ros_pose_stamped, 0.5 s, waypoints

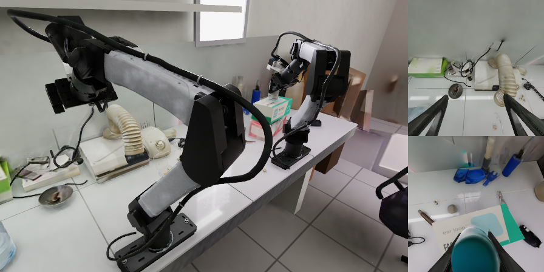R 204 -435 212, 60 -10 -79, -14 -99 2, 41. L 270 348 313, 84 -3 -55, -1 -100 3, 92. Camera -350 476 519, 66 -58 -48, -65 -76 2
right_pose: {position: {x: 0.2039, y: -0.4349, z: 0.2123}, orientation: {x: 0.945, y: -0.063, z: 0.320, w: 0.033}}
right_gripper: {position: 0.0408}
left_pose: {position: {x: 0.2703, y: 0.3481, z: 0.3132}, orientation: {x: 0.880, y: 0.002, z: 0.474, w: 0.018}}
left_gripper: {position: 0.0918}

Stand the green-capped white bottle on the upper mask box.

right_pose: {position: {x: 0.2090, y: -0.4300, z: 0.2020}, orientation: {x: 0.941, y: -0.052, z: 0.335, w: 0.017}}
right_gripper: {position: 0.0344}
left_pose: {position: {x: 0.2704, y: 0.3481, z: 0.3133}, orientation: {x: 0.880, y: 0.002, z: 0.475, w: 0.018}}
